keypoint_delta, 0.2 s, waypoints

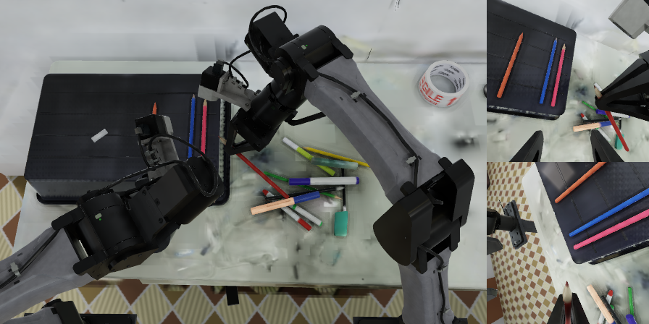R -24 681 297, -58 78 -25, 36 52 78, 7. L -87 648 243, 16 71 69, 93 -34 14, 49. Camera 877, -1 93 37, 100 1 0

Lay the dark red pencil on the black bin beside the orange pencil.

R494487508479483510474479497 L551532481507436536528484522
